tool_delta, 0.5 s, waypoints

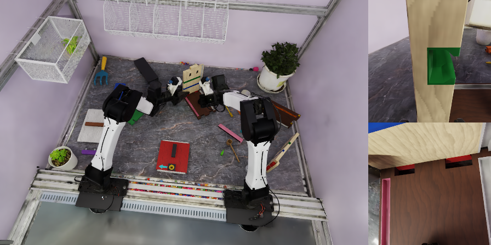R 105 860 625, -48 77 41, 86 31 41, 0. L 25 838 680, 88 13 46, 46 0 -89, 34. Camera 888, 2 87 50, 100 -2 0

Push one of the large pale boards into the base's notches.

R498501501500499500500 L497500501501499500499
